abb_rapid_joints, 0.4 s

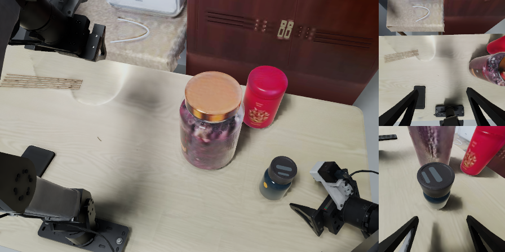R joints -39 73 29 -54 -55 -105, 195 -222 75, 45 70 -55, 86 -50 7, 92. L joints 13 75 98 -84 7 12, 269 296 310, 48 0 -88, 0 -100 0, 92. Camera -125 -28 700, 56 14 -82, 25 -97 0
T_ROB_R: MoveAbsJ [-39.0,72.6,28.7,-54.1,-55.0,-105.5], vmax, fine, tool0;
T_ROB_R: g_MoveTo 92.0;
T_ROB_L: MoveAbsJ [13.3,75.4,98.3,-84.4,6.9,11.9], vmax, fine, tool0;
T_ROB_L: g_MoveTo 92.0;

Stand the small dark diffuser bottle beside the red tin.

T_ROB_R: MoveAbsJ [-39.2,73.3,28.3,-59.2,-56.5,-106.5], vmax, fine, tool0;
